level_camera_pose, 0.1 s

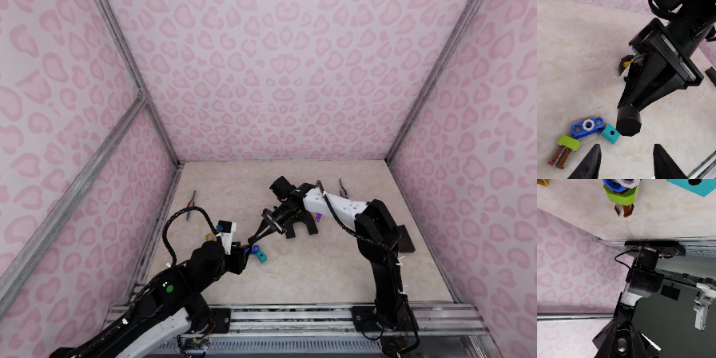R -46 713 357, -75 43 -51, 64 29 -71, 11. L -87 676 303, 51 51 69, 86 -36 -37, 44. Camera 872, -1 75 66, 100 1 0
R489678339425543449564529429011 L478669326551551569586464463044

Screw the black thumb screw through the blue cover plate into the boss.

R489678339425543449564529429000 L479670327552551569585464462045
